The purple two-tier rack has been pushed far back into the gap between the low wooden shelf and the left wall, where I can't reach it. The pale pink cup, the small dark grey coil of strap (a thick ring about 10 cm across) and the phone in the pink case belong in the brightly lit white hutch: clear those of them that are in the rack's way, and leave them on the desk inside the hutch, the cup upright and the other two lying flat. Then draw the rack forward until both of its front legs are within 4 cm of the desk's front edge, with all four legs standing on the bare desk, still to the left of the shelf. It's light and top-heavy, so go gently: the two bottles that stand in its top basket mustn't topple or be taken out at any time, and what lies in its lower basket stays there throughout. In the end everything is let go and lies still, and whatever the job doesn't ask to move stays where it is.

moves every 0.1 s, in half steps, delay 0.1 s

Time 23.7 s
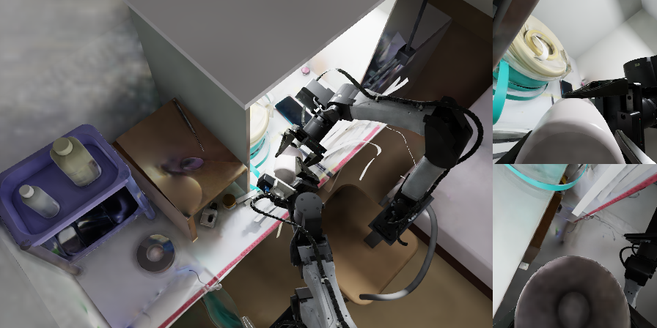C564 R530733368436542435577543453069 L530728366484522596560425527084

R499492499 L500512497
R500492497 L502516496
R499492496 L502518496
R499492496 L502518496
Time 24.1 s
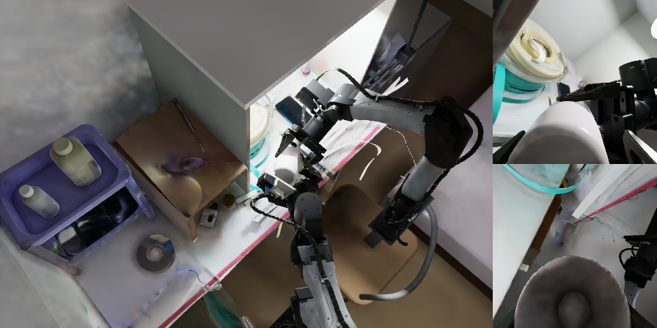C564 R530734368436542436577544453069 L530727366484520597560424526092

R499492496 L499518496
R500492497 L500518497
R500494497 L502516496
R500494497 L503514497
L500510497
L499506499
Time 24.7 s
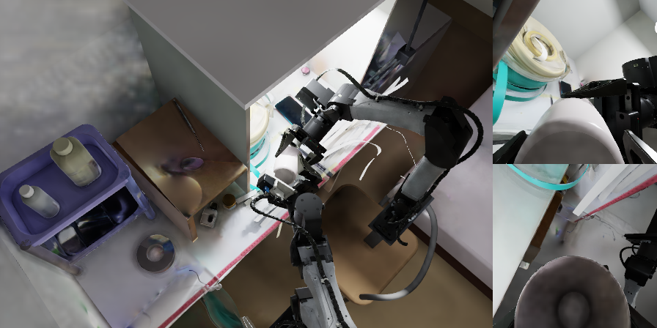C564 R530733367436541435577544453069 L530729365484521596560425527092

hold
hold
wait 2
R521498508500496497500 L504520477487500498500
R542496513500492494500 L506538454477500496500
